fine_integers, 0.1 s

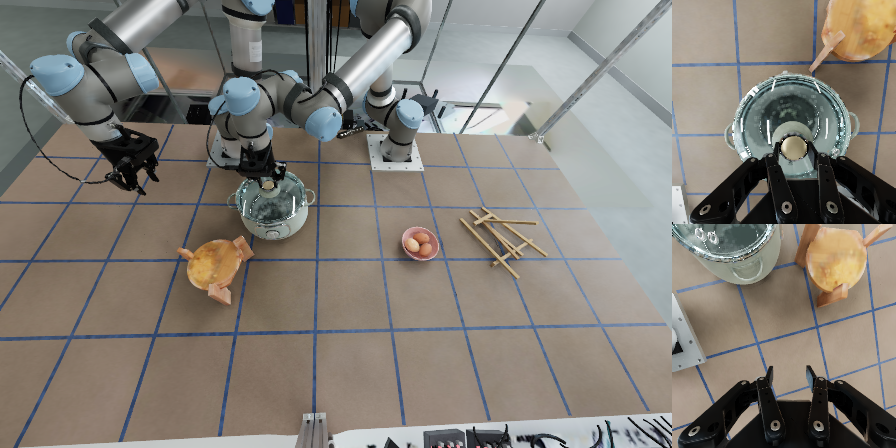R 402 -510 224, 10 -3 -99, 96 -26 10, 56. L 361 -165 190, 0 0 -100, 0 -100 0, 48. Camera 870 11 807, -50 6 -86, 3 100 6
40154,-51020,22424,24242,18596,855,5613,36058,-16473,18994,31402,-16,69,4755

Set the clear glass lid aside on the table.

40138,-51015,22436,24244,18595,858,5568,36351,-16096,22317,31406,40,9,711
